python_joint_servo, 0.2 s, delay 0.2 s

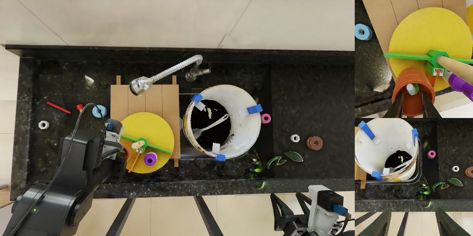R joints -26 68 62 -52 -14 -22, 287 -321 260, 57 0 -82, 0 -100 0, 69. L joints -12 109 93 -62 5 1, 396 130 186, 19 -13 -97, -25 -97 8, 28. Camera 459 -10 692, 8 -7 -99, -1 -100 6
right.servo_j([-0.448, 1.194, 1.084, -0.903, -0.252, -0.377])
right.gripper.move(0.069)
left.servo_j([-0.210, 1.900, 1.617, -1.076, 0.090, 0.023])
left.gripper.move(0.028)

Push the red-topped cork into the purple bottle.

right.gripper.move(0.068)
left.servo_j([-0.184, 1.885, 1.775, -1.227, 0.067, 0.030])
left.gripper.move(0.027)
